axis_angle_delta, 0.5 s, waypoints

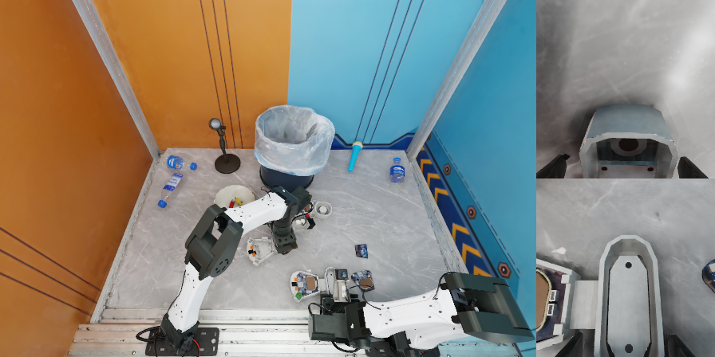R 122 -137 17, 68 1 -73, 0 -100 -2, 61. L 297 21 24, -1 1 -100, -95 -31 1, 80. Camera -123 51 882, 63 1 -77, 1 -100 -1

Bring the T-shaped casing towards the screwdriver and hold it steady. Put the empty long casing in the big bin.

right position: 0.5 -0.2 -1.0; rotation: -0.56 -0.78 0.26 2.2; gripper: 0.0
left position: -0.2 -0.3 -0.9; rotation: -0.29 -0.39 -0.87 1.2; gripper: 1.3
